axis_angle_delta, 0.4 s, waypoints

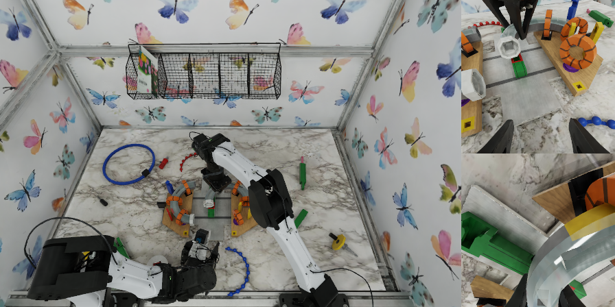R 376 -7 57, -2 1 -100, -79 -62 1, 29. L 171 13 58, 84 -31 -43, -35 -94 0, 60. Camera -122 -60 883, 63 0 -78, 0 -100 0

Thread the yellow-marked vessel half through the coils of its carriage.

right position: 0.1 -0.2 0.2; rotation: 0.07 -0.18 -0.98 2.9; gripper: 2.7
left position: 0.0 0.0 0.0; rotation: -0.91 -0.34 0.22 0.2; gripper: 6.0
